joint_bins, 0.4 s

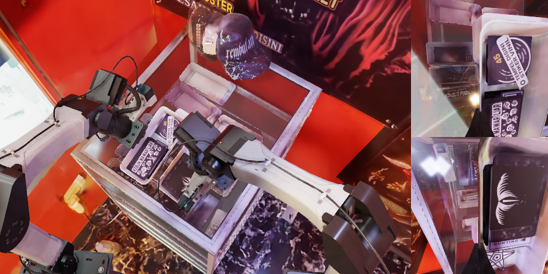R joints 53 103 81 -56 4 -97, 236 -13 115, 19 12 -97, 49 85 20, 2. L joints -16 94 61 -38 16 11, 327 169 89, 23 -35 -91, -52 -83 19, 1. Camera -45 -27 938, 41 4 -91, 9 -100 0

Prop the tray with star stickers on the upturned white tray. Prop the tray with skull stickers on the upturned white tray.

130 130 121 137 132 127 0 128 127 122 135 129 128 0
